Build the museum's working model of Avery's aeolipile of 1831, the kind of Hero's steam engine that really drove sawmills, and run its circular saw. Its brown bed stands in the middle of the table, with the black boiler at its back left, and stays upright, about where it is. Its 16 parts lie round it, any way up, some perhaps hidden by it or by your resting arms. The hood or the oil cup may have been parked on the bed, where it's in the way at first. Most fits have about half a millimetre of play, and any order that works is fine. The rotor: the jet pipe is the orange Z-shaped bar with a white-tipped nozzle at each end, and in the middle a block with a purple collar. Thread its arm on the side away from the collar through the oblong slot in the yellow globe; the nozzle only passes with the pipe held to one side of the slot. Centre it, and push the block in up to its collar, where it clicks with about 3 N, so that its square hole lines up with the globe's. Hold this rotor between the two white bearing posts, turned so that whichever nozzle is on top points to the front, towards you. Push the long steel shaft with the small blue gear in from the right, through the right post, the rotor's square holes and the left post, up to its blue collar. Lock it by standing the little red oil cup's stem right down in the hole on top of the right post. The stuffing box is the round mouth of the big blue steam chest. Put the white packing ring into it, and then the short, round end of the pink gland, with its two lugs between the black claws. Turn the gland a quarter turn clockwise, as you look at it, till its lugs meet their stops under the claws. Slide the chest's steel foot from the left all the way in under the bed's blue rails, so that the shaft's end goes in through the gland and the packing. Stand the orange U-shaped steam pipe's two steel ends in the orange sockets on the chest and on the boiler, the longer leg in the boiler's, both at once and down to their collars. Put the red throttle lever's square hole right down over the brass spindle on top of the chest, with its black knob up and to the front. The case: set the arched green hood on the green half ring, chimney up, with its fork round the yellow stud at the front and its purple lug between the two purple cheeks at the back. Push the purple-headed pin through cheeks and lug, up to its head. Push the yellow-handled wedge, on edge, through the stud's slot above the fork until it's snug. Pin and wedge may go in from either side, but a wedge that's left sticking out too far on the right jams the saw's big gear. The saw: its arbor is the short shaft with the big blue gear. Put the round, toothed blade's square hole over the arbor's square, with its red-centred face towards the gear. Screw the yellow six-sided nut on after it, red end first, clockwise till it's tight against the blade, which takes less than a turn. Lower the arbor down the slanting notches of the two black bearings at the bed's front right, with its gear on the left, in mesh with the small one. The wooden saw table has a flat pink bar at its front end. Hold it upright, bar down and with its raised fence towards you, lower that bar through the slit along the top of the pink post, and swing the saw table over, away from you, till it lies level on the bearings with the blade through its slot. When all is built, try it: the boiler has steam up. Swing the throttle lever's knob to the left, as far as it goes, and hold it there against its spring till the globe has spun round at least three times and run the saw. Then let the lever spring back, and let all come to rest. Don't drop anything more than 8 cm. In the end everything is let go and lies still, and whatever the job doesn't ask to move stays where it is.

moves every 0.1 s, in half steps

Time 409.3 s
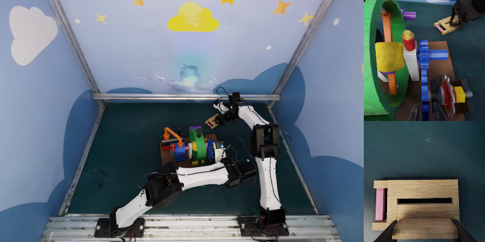C550 R559711431469586539578500562064 L539688354486557581598499517018

L500488480
L502484482
L502486484
L499492490
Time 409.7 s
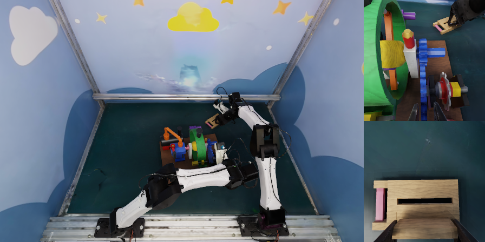C550 R559711431469586539578500562064 L540686352487557581598498517018

L497498494
L496500496
L496500496
L499498496
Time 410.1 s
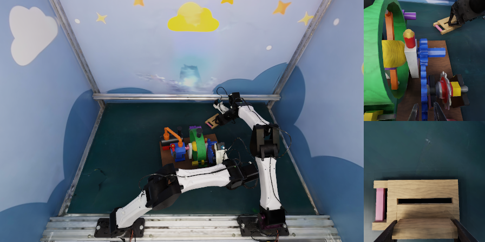C550 R559711431469586539578500562064 L539686351487557581598498518018

L499500496
hold
hold
hold
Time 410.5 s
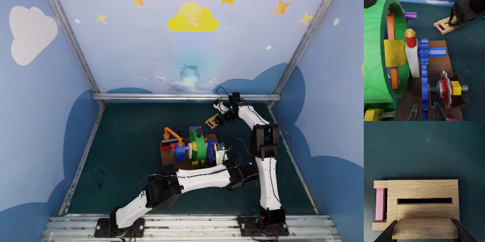C550 R559711431469586539578500562064 L539686351486557581598498518018

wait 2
R501494490496500499490 L489494494497502503500
R502490482492498500490 L477486489496502504500
R509470475490496499490 L452464477490502507495
R516450468489492497490 L432438466486502506495
R530434454493478496490 L414408458479502496492
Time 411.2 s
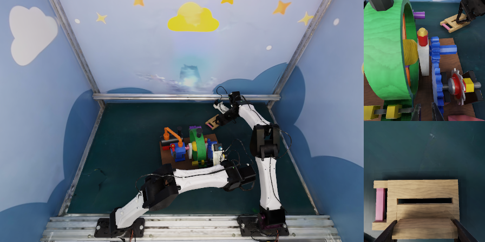C550 R560709428469588535577502564064 L533684348483558579598504518012

R543420441497468494490 L404396457473502484494
R573424414499454493490 L386420464462502484490
R591426393501446493490 L374450472451506487494
R596444369501438496490 L367484499451504493500
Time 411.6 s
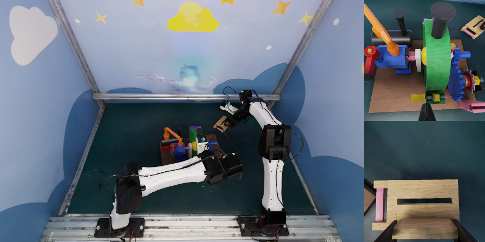C550 R572701418466590527564501577064 L516669344489570570598497518000

R591464356500432497490 L374502515455504494500
R576480346503430503490 L408512512465506496500
R565486341504430507490 L439514507473508496500
R549496339507434510490 L476510498483510494500
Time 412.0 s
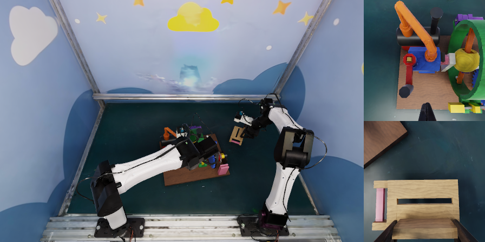C550 R587700396460590517541501591064 L499669348486580558598501522000

R542500346511438511490 L494506494489510494500
R529518370511448511490 L503500494493508493500
R522532391510460510490 L503498494494506491500
R508540422507472510490 L501496496497504491500
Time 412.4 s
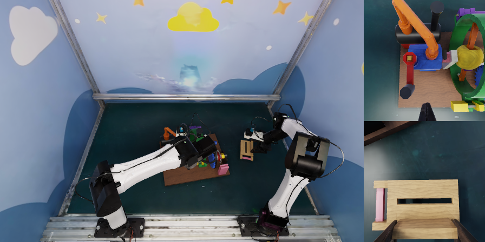C550 R595706376454588510521500598064 L499670348487582556598502519000

R499540445503480509490 L501496496497504491500
R493522473504486507490 L500496497497504494500
R492512486503492506490 L501496499
R490506487500496506490
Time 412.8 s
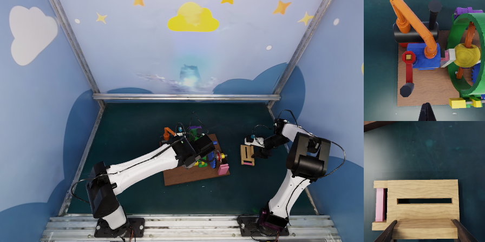C550 R596710373453588510515497599064 L499669347491583556598499518000

R489504480496498507490
R489502477494498508490
R489502477494498508490
R489502477493498507490
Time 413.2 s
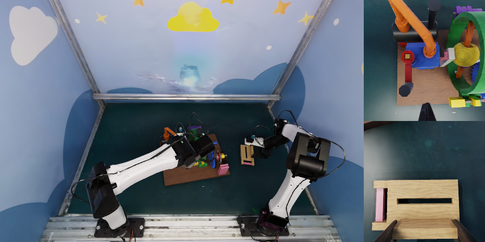C550 R596710373453588510515496599064 L499670347491583555598499517000

R489502477493498507490
R490502479493498507490
R493502482493500504490
R494500486494500503490
